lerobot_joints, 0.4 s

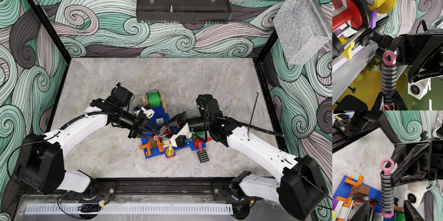R joints 35 74 44 -8 -51 -81, 195 -7 206, -3 92 -38, 63 32 71, 46. L joints -26 86 57 -42 75 -45, 178 33 215, -36 -90 -25, 33 -37 87, 16. Camera -90 0 890, 48 -1 -88, 0 -100 1
{"right_j1.pos": 34.9, "right_j2.pos": 74.0, "right_j3.pos": 43.9, "right_j4.pos": -7.6, "right_j5.pos": -51.3, "right_j6.pos": -80.6, "right_grip.pos": 49, "left_j1.pos": -25.6, "left_j2.pos": 86.3, "left_j3.pos": 56.5, "left_j4.pos": -42.3, "left_j5.pos": 75.3, "left_j6.pos": -45.4, "left_grip.pos": 17}

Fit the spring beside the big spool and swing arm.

{"right_j1.pos": 36.4, "right_j2.pos": 76.5, "right_j3.pos": 43.5, "right_j4.pos": -2.9, "right_j5.pos": -50.0, "right_j6.pos": -78.4, "right_grip.pos": 49, "left_j1.pos": -25.6, "left_j2.pos": 86.3, "left_j3.pos": 56.5, "left_j4.pos": -42.3, "left_j5.pos": 75.3, "left_j6.pos": -45.4, "left_grip.pos": 0}
